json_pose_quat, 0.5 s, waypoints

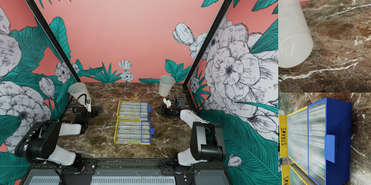R 340 -203 103, 37 75 -54, -4 -57 -82, 46. L 387 334 65, 88 19 -44, 10 -97 -21, 96. Camera -52 -61 799, 64 -1 -77, 0 -100 1
{"right": {"position": [0.340, -0.203, 0.103], "rotation": [0.451, -0.872, 0.106, -0.156], "gripper": 0.046}, "left": {"position": [0.387, 0.334, 0.065], "rotation": [0.118, -0.849, 0.011, -0.514], "gripper": 0.096}}

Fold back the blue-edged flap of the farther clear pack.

{"right": {"position": [0.364, -0.171, 0.086], "rotation": [0.448, -0.875, 0.095, -0.160]}, "left": {"gripper": 0.097}}
